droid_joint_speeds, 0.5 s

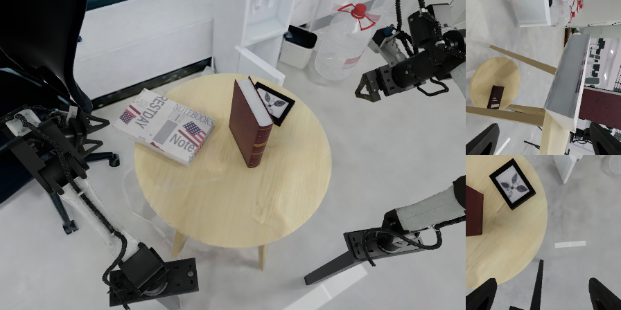R joints 3 85 98 -79 -6 -10, 318 -275 286, 40 12 -91, 26 -97 -2, 94. L joints 35 154 122 -81 62 29, 443 435 20, 34 -83 -44, 13 -42 90, 93. Camera -136 211 879, 46 -16 -87, -18 -98 8

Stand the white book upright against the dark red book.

[0.00, 0.00, 0.00, 0.00, 0.00, 0.00, 0.00, 0.00, 0.02, 0.03, -0.03, -0.01, 0.01, 0.00]
